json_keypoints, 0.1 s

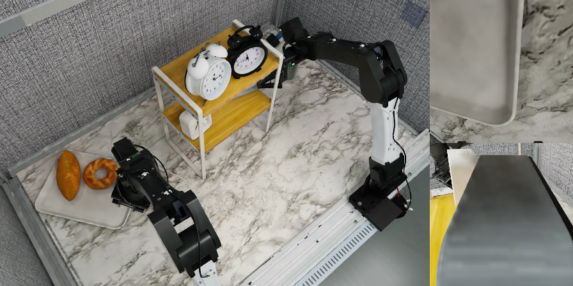R 458 -177 209, 17 98 -13, 98 -18 -8, 83. L 391 334 77, 18 33 -93, -73 -59 -35, 40. Camera -88 391 1062, 42 -33 -85, -61 -79 0
{"right": {"points": [437.7, -294.1, 224.7, 407.8, -167.4, 212.8, 509.0, -186.5, 204.4]}, "left": {"points": [369.6, 294.7, 188.7, 369.1, 316.2, 66.9, 412.5, 351.3, 87.5]}}

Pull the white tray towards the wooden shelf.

{"right": {"points": [437.9, -294.1, 225.1, 407.9, -167.4, 213.2, 509.3, -186.6, 204.8]}, "left": {"points": [371.6, 296.1, 178.5, 371.4, 317.5, 56.8, 414.3, 352.3, 77.1]}}
